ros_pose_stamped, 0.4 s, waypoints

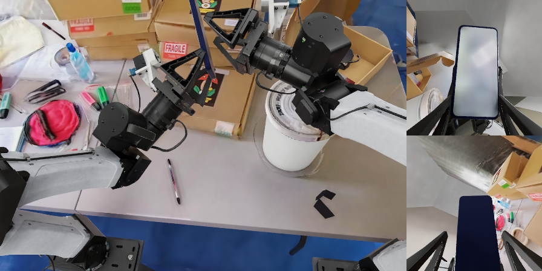R 359 41 364, 44 89 10, 42 -10 -90, 94. L 307 60 331, 67 -63 40, -40 14 91, 76. Camera -75 0 718, 51 10 -86, 10 -99 -6
right_pose: {position: {x: 0.3587, y: 0.0414, z: 0.3641}, orientation: {x: -0.669, y: 0.005, z: -0.322, w: 0.670}}
right_gripper: {position: 0.0938}
left_pose: {position: {x: 0.3068, y: 0.0603, z: 0.3313}, orientation: {x: 0.521, y: 0.175, z: 0.396, w: 0.735}}
left_gripper: {position: 0.0764}

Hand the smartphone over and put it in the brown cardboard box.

right_pose: {position: {x: 0.3590, y: 0.0415, z: 0.3635}, orientation: {x: -0.670, y: 0.006, z: -0.321, w: 0.669}}
right_gripper: {position: 0.0945}
left_pose: {position: {x: 0.2945, y: 0.0456, z: 0.3314}, orientation: {x: 0.528, y: 0.164, z: 0.374, w: 0.745}}
left_gripper: {position: 0.0663}
